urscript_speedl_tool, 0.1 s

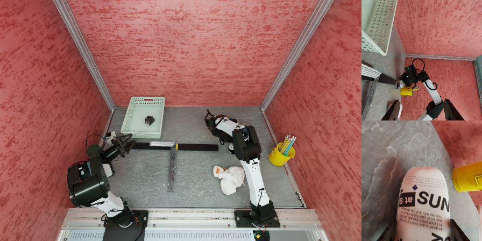R 349 848 529, 82 57 1, 47 -68 -56, 64. L -258 710 454, 72 0 69, -1 -100 1, 54. Camera 899, 0 78 63, 100 0 0

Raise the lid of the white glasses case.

speedl(in_tool([0.000, 0.000, 0.000, 0.00, 0.00, 0.00]), a=5) # right
rq_move(91) # right
speedl(in_tool([0.000, 0.000, 0.000, 0.00, 0.00, 0.00]), a=5) # left
rq_move(106) # left
